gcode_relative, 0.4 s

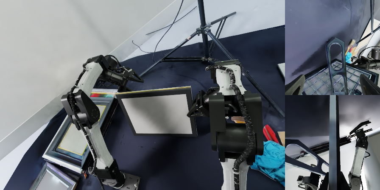R 301 -75 145, -31 79 -53, -93 -13 35, 15. L 415 191 173, 4 -71 -70, 33 -65 68, 93. Camera 2 -207 746, 48 47 -74, 25 -88 -39

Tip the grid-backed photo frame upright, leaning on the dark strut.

T1 G91 G1 X0.1 Y-0.1 Z-11.5 A0.0 B0.0 C0.0 S0.0
T2 G91 G1 X0.0 Y0.0 Z0.0 A0.0 B0.0 C0.0 S94.0
